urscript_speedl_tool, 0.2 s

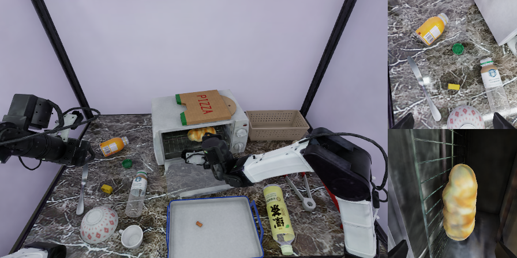R 48 570 557, -17 33 93, -3 -95 33, 85. L -341 448 405, 12 82 56, 98 -1 -19, 79. Camera 684, -1 66 75, 100 2 0

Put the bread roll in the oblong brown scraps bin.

speedl(in_tool([0.001, 0.000, 0.003, -0.01, 0.01, 0.01]), a=5) # right
rq_move(27) # right
speedl(in_tool([0.000, 0.000, 0.000, 0.00, 0.00, 0.00]), a=5) # left
rq_move(44) # left
